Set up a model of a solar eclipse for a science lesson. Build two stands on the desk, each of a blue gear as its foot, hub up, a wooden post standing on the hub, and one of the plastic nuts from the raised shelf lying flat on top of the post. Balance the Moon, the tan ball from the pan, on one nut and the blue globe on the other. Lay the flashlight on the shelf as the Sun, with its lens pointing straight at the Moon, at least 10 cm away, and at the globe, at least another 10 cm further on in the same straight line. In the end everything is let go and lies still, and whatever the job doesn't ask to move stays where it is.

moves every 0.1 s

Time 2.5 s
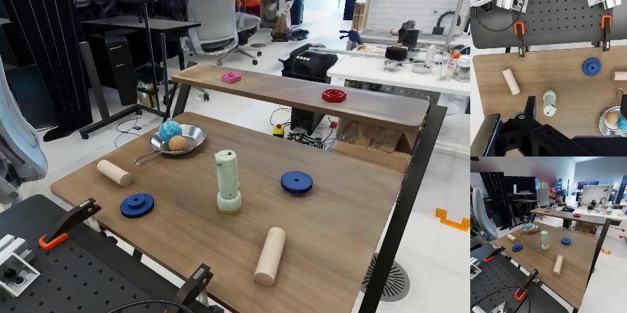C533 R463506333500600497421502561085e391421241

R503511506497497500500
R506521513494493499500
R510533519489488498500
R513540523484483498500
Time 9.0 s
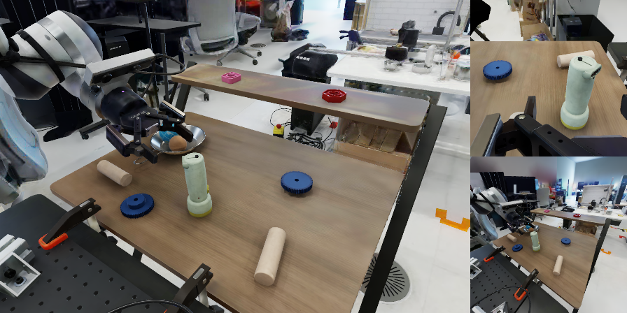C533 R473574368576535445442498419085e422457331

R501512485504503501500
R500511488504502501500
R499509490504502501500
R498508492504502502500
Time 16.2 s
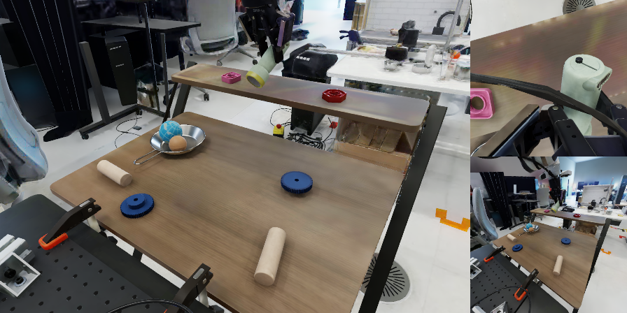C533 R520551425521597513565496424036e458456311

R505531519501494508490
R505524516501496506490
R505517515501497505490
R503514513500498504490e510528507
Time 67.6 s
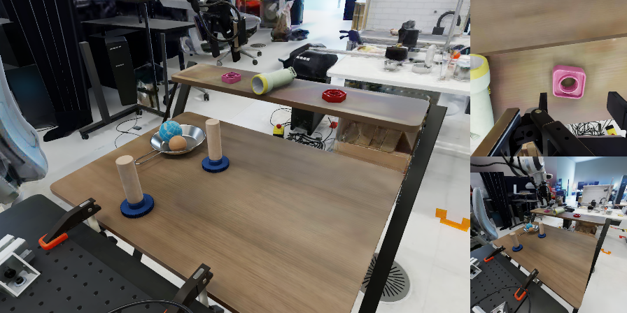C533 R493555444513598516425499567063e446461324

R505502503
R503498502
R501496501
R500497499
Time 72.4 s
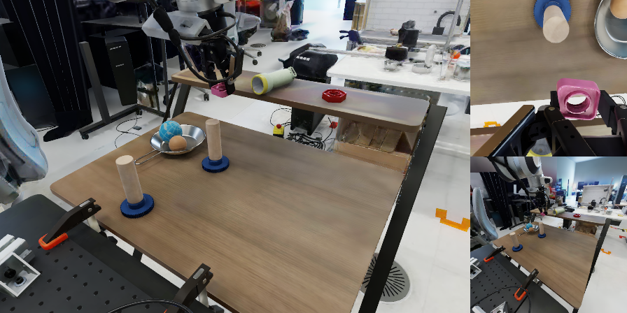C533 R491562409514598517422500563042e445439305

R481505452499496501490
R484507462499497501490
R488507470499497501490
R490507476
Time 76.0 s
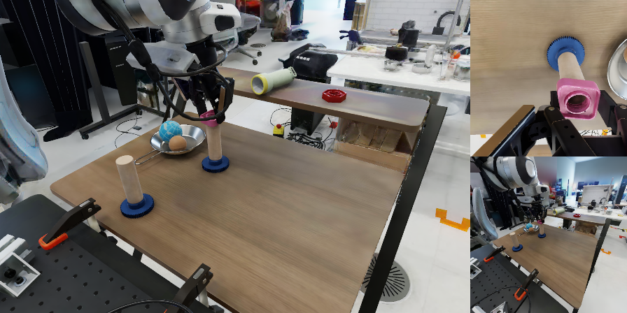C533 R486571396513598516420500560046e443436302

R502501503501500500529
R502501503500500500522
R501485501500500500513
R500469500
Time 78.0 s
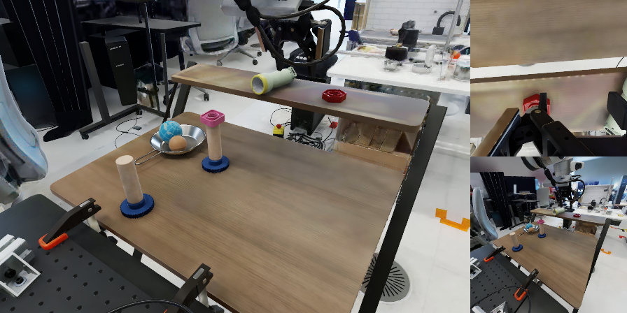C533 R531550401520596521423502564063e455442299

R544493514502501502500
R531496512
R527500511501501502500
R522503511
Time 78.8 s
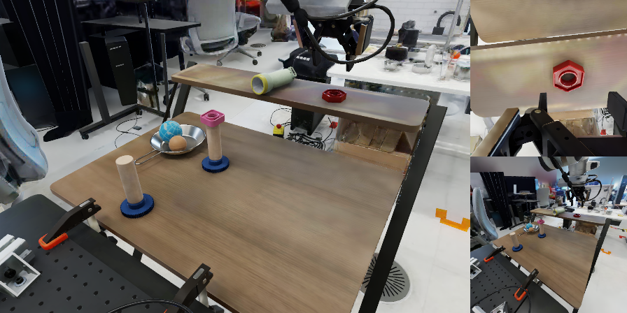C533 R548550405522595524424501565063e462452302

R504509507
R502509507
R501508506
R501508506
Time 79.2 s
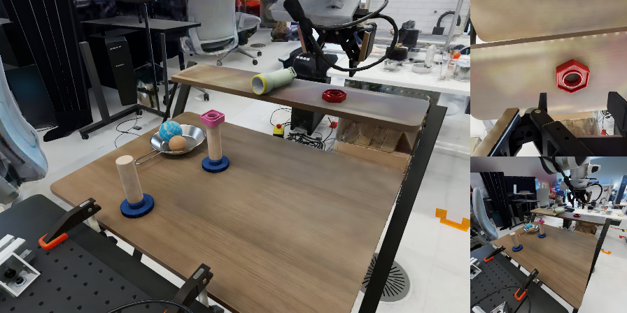C533 R550553405522595524424501565063e464455303

R500507505
R499504505
R498501504
R497499504
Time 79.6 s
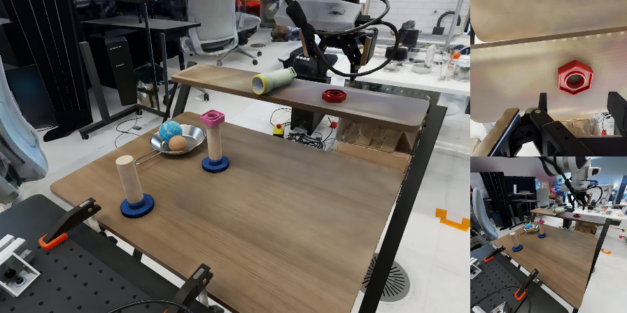C533 R551554406521595524424500565063e465456304

R496498504
R496498504
R496499503
R497500503
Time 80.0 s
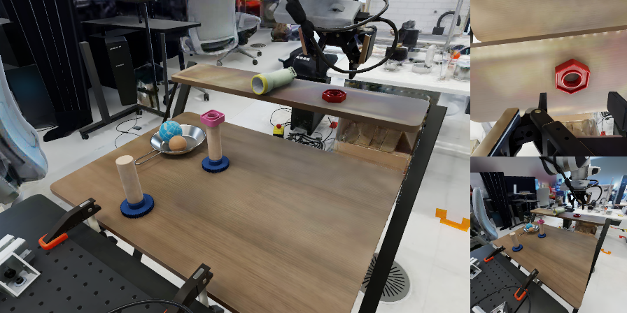C533 R551554407520595524424500565063e465457304

R498501501
hold
hold
hold
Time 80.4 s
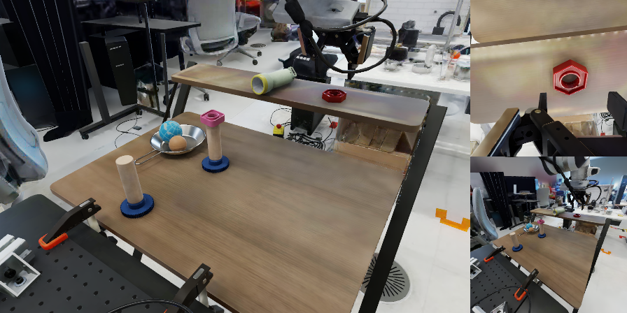C533 R550554407520595523424500565063e465457305

hold
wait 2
R502514503
R505528505
R505531506
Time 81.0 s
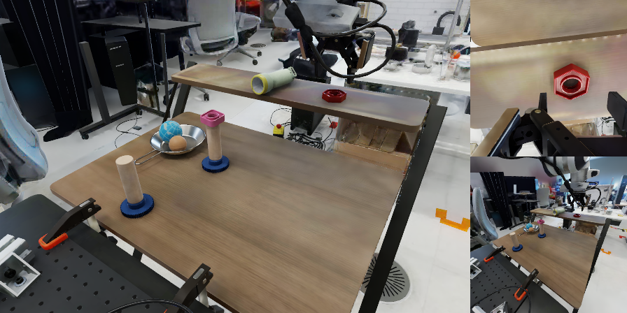C533 R550558407519596523424499565063e465459305

R507531508
R508527509
R508517508501500497500
R507509507501500497500
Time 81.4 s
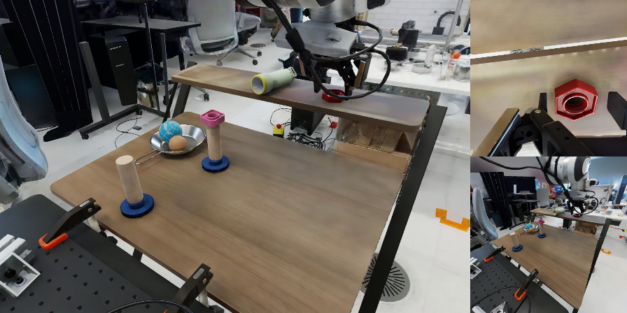C533 R551566408518596522424499565063e467464308

R506503505501500497500
R505499504501500497500
R505499503501500497500
R504499502
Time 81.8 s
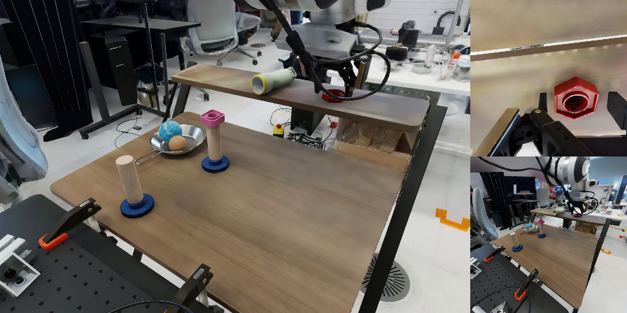C533 R551566409519596523424499565063e467465308

R503500501501500498460
R502501501500500498460
R501502500500500499460
R500501499500501500460
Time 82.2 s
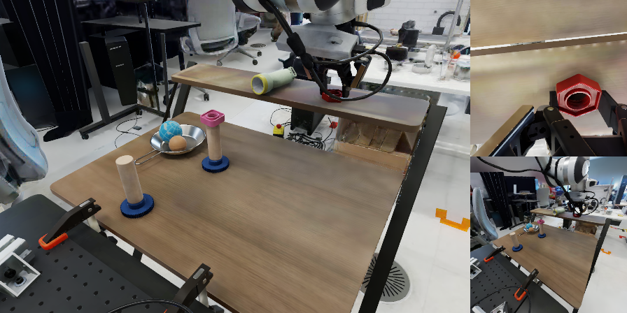C533 R552566409520595524424500565044e467465308

R500501499500501500460
R500501499500501500460
R499484499500502500460
R499468499
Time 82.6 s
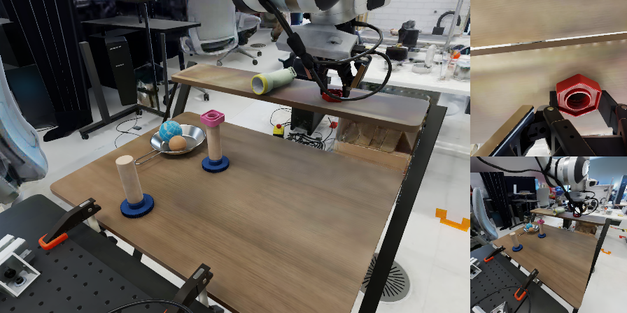C533 R553565409521595524424500565044e467465308

R494462497500505500490
R487460493500508501490
R470471485499512502490
R456482476498515503490
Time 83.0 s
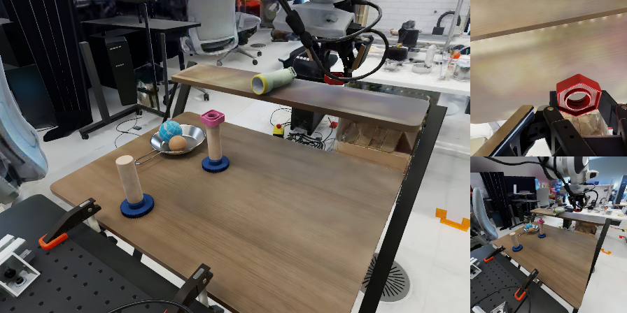C533 R551557410523594524430499571044e464460307

R448490470497516502490
R445494466497517501490
R444495463497518501490
R445495462498518501490
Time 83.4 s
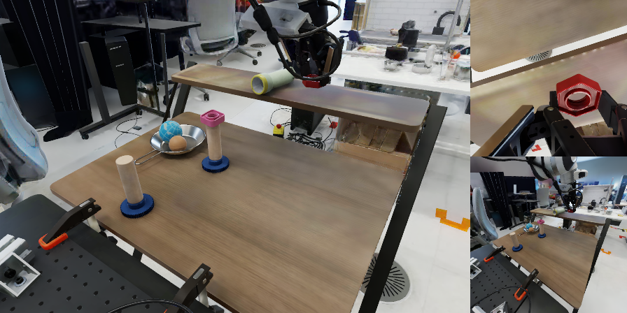C533 R539557406526595519442499582044e457450307

R445494461499519501490
R444494461499519501490
R445494461499519501490
R445495462499519501490
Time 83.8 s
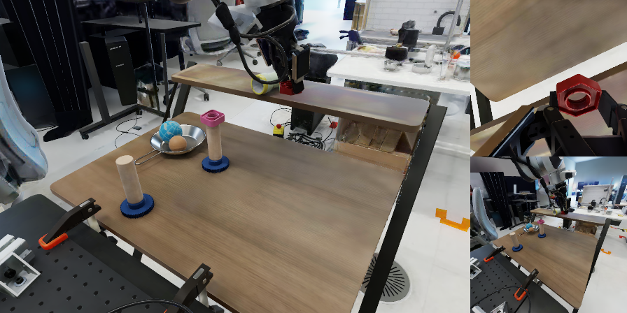C533 R525557399528595513459500591044e448441306

R445495463499519500490
R446495464500518500490
R446495464500518501490
R446495464500518501490
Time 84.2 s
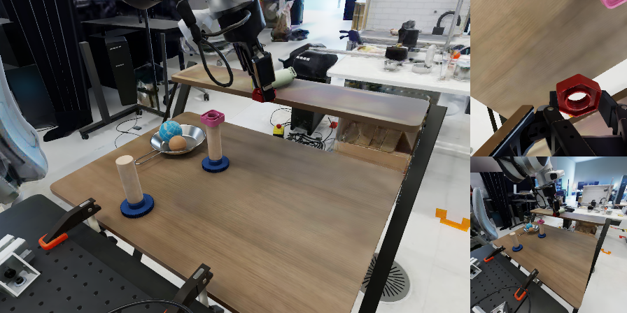C533 R512558393530595508476500597044e439435304

R448495464500518501490
R448495464500519500490
R447495463499519501490
R450495464499518501490
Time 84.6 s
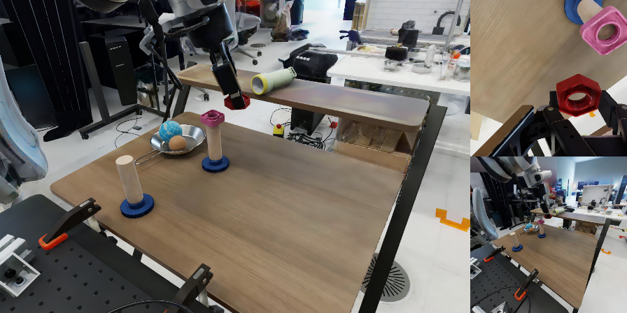C533 R498559387531595504494498600044e432430301

R450495464498519501490
R451494463498520500490
R456494466498518500490
R455494466498519500490
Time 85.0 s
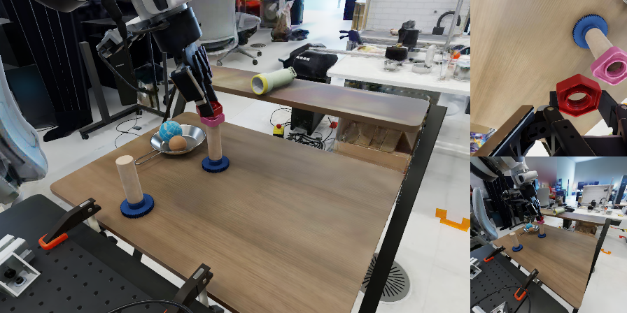C533 R485560381531595498512498599044e427427298

R454495465498521501490
R462495468498518500490
R460495468499520501490
R457495467499522501490
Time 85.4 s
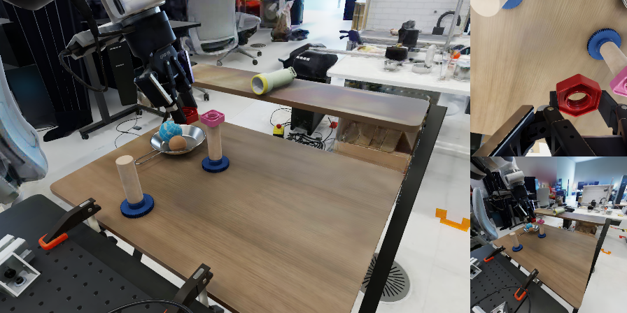C533 R475560376530595492531498595044e423425295

R465495471499517501490
R461495472498519502490
R458496471498522502490
R455499470499526502490
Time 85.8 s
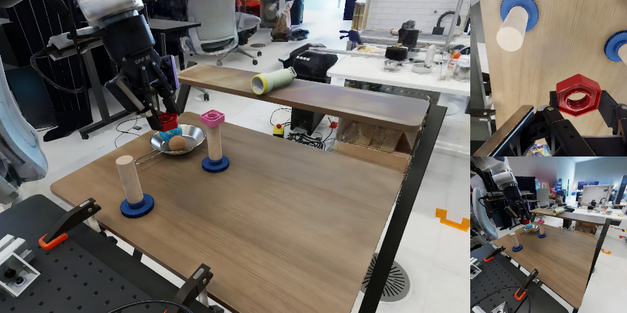C533 R467561371529595486549498587044e420423293

R453501471499527502490
R457505472499526503490
R463507474499524503490
R470506477498520503490
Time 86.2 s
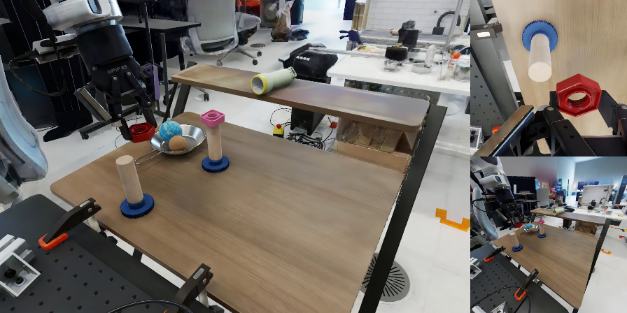C533 R457564367524595481568497573044e418423293

R477507480498515502490
R481508484498511502490
R484510486498508502490
R485511488498506503490
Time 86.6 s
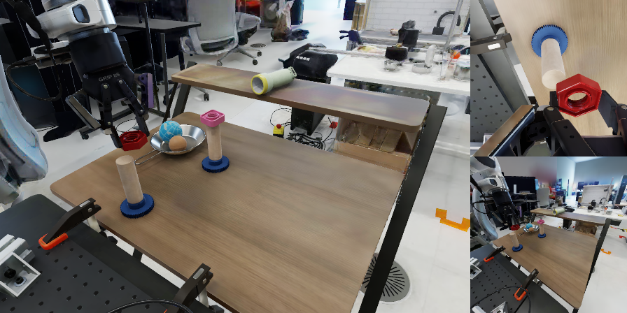C533 R454566364523595478575497566044e418423293

R486511489498505503490
R486511491499504503490
R486511492499504503490
R486509493500503503490
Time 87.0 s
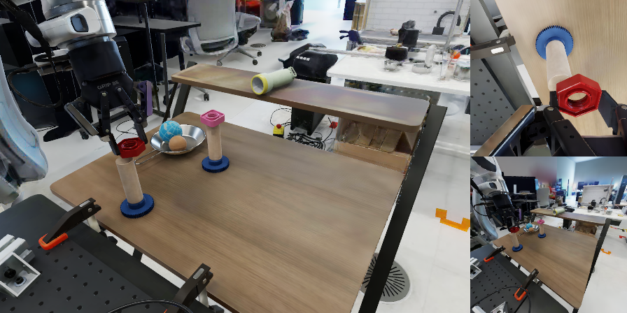C533 R453569363522595477577497563044e418424295

R488507494500503503490
R489504494500502503490
R489502494500502503490
R490501494500502503490
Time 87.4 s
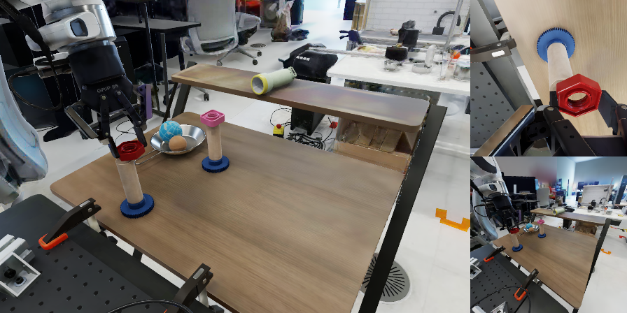C533 R452570363522595477578498563044e418424296

R490501494499502503490
R491501495
R494499496
R498498496
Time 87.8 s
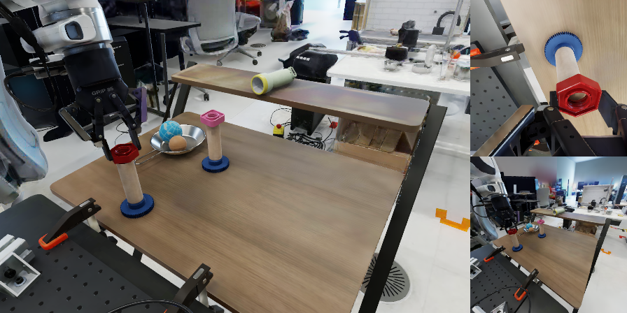C533 R449571362519595476579499561044e418424296

R500498497
R502497497
R502497498
R501497498
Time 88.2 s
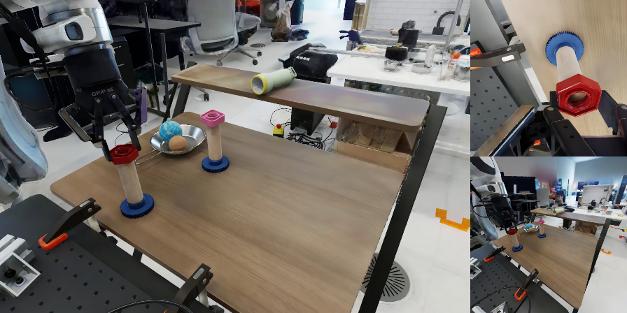C533 R450571362519595476579500561044e418424296

R501497499
R500498499
hold
hold
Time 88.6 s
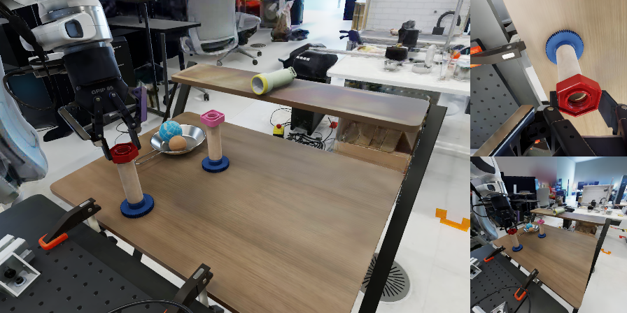C533 R450570361519595476579500562044e418424295

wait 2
R500502500
R501504500
R501504500
R501504501
R501504501501500500528
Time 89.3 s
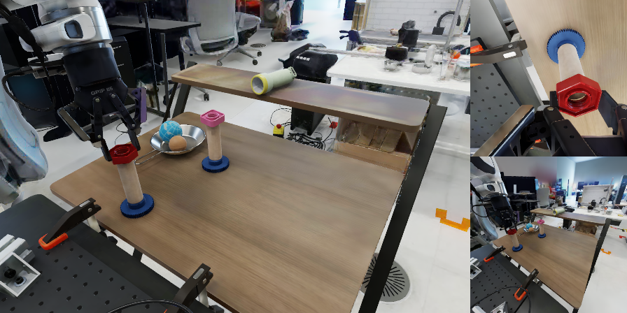C533 R450570361519595475579500562044e418424295

R501504502501500500528
R501503502501500500528
R501503503501500500520
R500488504501500500511
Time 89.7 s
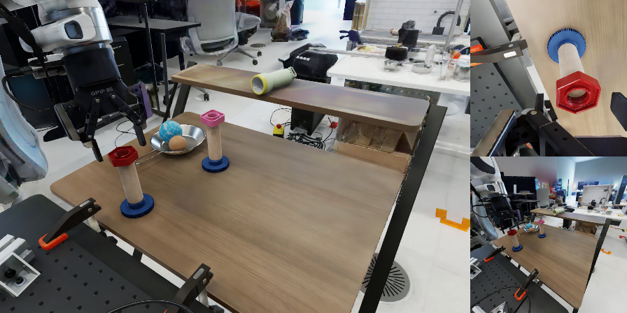C533 R450570361519595475579500561070e418424294

R499473506
R499464509502501500500
R499458510502503500500
R503466522503505501500
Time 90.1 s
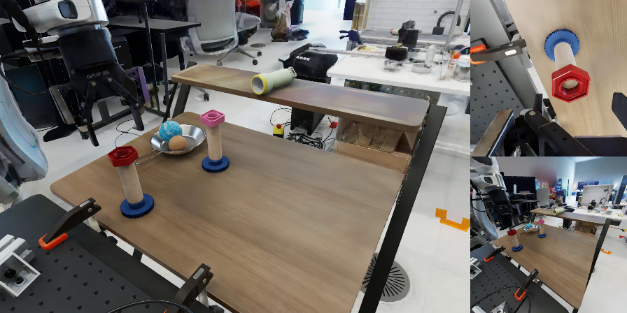C533 R449563363518596478580499560071e417422291

R508476534503507501500
R509487533502506501500
R511497539502507502500
R512504544502508502500
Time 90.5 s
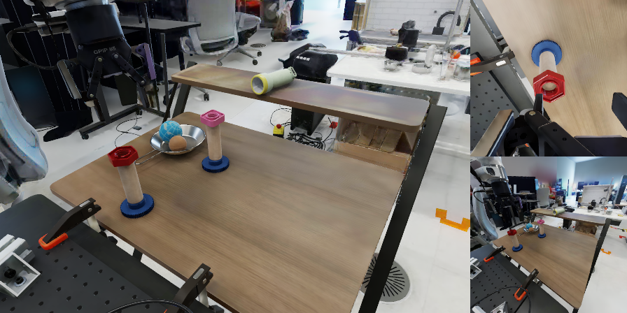C533 R451557372516597482583497555071e417422291

R513507548502508503500
R515508552502510503500
R515508554502511503500
R515508554502511502500
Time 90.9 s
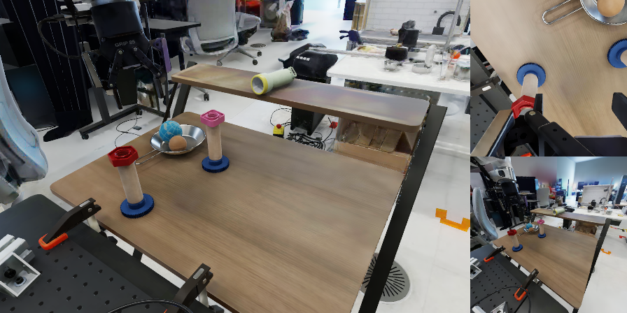C533 R455557385511598486587497549071e420426298

R514508555503512502488
R514509556503513502488
R512508552503513502492
R511515546503513503500
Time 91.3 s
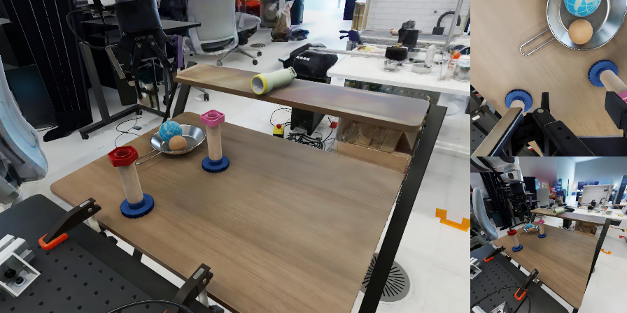C533 R459558398508599490592497540060e424431306

R509521540503513503500
R507534532504515503500e508528532
R506542528505516503500e506528531
R505544523506515502500
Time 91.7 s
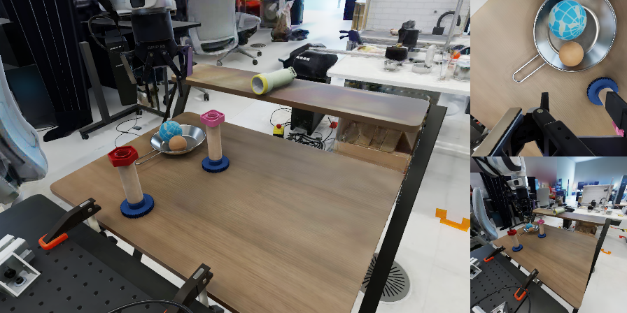C533 R461565406502600495596499529060e426437313

R504541518504513501500
R503535514503510500500
R502528512502508500500
R502523511502507499500
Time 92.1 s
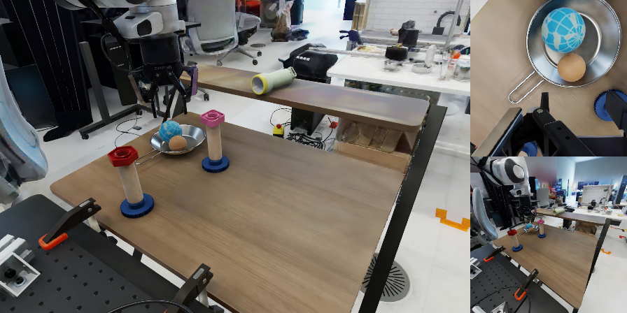C533 R461575407500600498598501521060e428441317

R502519510502506499500e492513516
R502517509501506499500e491512515
R501516509501504499500
R500515509
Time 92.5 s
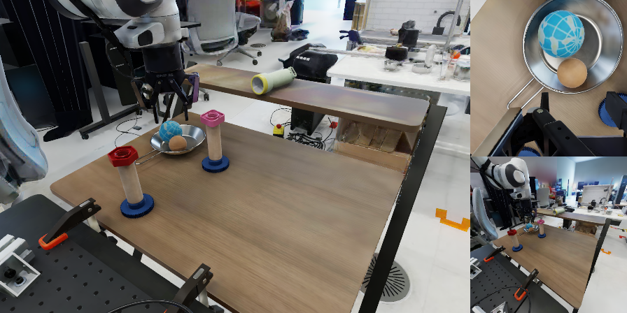C533 R461578408499600499599501516060e427443319

R501515508501502499500
R502514508
R503512507
R502509507e492509510
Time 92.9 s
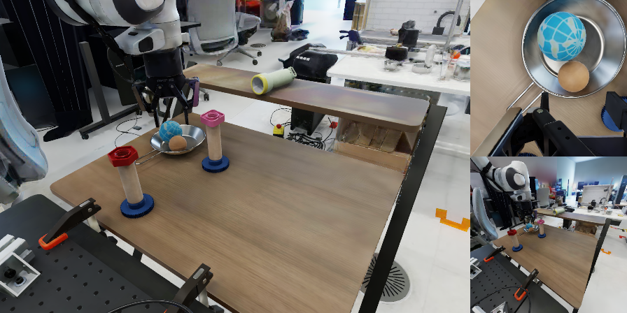C533 R461581408499600500599501515060e427444320

R502507507e492508509
R502505508
R501505508
R501505507
